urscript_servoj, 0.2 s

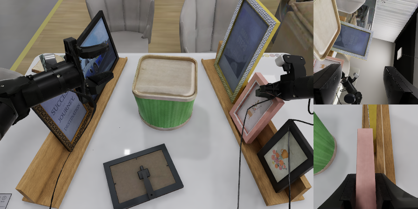R joints -15 111 -96 39 50 -38, 513 -326 183, 60 31 -73, 18 -95 -26, 19. L joints 0 92 -77 -91 45 -1, 450 132 356, 70 -70 -14, 20 1 98, 54. Camera 3 6 706, 67 1 -75, 0 -100 -1
servoj([-0.2623, 1.9382, -1.6714, 0.6735, 0.8786, -0.6629]) # right
rq_move(196) # right
servoj([-0.0027, 1.6062, -1.3369, -1.5874, 0.7796, -0.0201]) # left
rq_move(90) # left

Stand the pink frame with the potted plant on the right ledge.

servoj([-0.2666, 1.9401, -1.6384, 0.6840, 0.7984, -0.6892]) # right
rq_move(255) # right
rq_move(86) # left
